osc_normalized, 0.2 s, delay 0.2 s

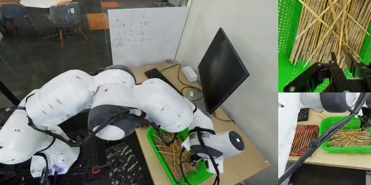R 637 -211 95, -8 15 -99, 92 38 -2, 24. Camera 249 -327 875, 25 62 -74, 95 -31 6

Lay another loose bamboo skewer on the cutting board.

[-0.001, -0.030, -0.023, 0.002, -0.005, -0.012, 0.46]
